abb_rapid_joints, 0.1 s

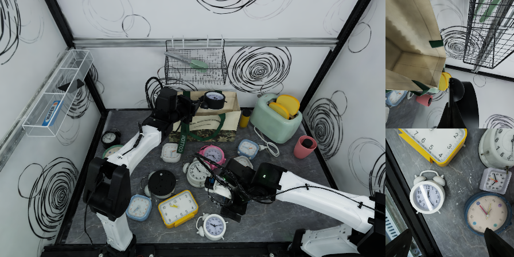R joints 57 78 65 -61 -4 -10, 141 -56 156, 9 27 -96, 93 -36 -1, 93. L joints -22 103 85 1 19 -90, 490 44 304, 71 -65 -26, 25 -11 96, 4. Camera -126 74 886, 64 -1 -77, -1 -100 0
T_ROB_R: MoveAbsJ [57.1,78.2,64.9,-60.7,-3.7,-10.1], vmax, fine, tool0;
T_ROB_R: g_MoveTo 92.7;
T_ROB_L: MoveAbsJ [-22.0,102.7,84.8,1.2,19.5,-89.5], vmax, fine, tool0;
T_ROB_L: g_MoveTo 3.6;

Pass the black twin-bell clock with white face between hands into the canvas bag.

T_ROB_R: MoveAbsJ [68.8,89.4,66.0,-54.6,0.9,1.8], vmax, fine, tool0;
T_ROB_R: g_MoveTo 93.6;
T_ROB_L: MoveAbsJ [-22.0,103.4,85.8,-1.5,18.6,-88.5], vmax, fine, tool0;
T_ROB_L: g_MoveTo 0.0;
